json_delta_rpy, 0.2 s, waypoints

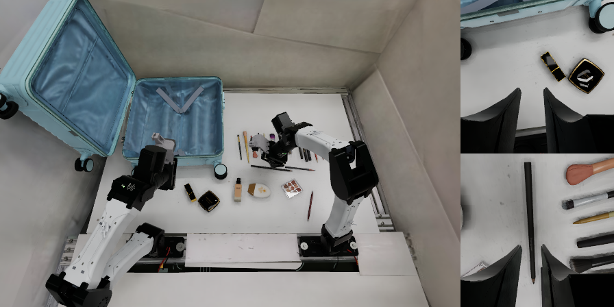R 323 -135 49, 5 42 -91, 99 -15 -2, 25. L 198 248 189, 66 -11 -74, -18 -98 -1, 28. Camera -168 40 965, 51 0 -86, -1 -100 0

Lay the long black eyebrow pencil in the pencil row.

{"right": {"position": {"x": 6.1, "y": 3.9, "z": -4.0}, "rotation": {"roll": 0.0, "pitch": -0.3, "yaw": 0.0}, "grip": 0.31}, "left": {"position": {"x": 0.2, "y": 1.0, "z": -1.2}, "rotation": {"roll": -0.1, "pitch": 0.3, "yaw": 0.2}, "grip": 0.30}}
